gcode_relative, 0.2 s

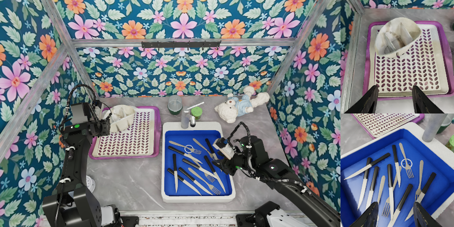R 225 -132 165, 45 61 -66, 80 -60 -1, 50. L 368 371 216, 65 -2 -76, -3 -100 0, 50. Camera -109 70 892, 63 0 -78, -1 -100 -1

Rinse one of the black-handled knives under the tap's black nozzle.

T1 G91 G1 X-7.3 Y18.0 Z-17.8 A-4.4 B4.1 C-0.1 S47.8
T2 G91 G1 X0.0 Y0.0 Z0.0 A0.0 B0.0 C0.0 S50.1
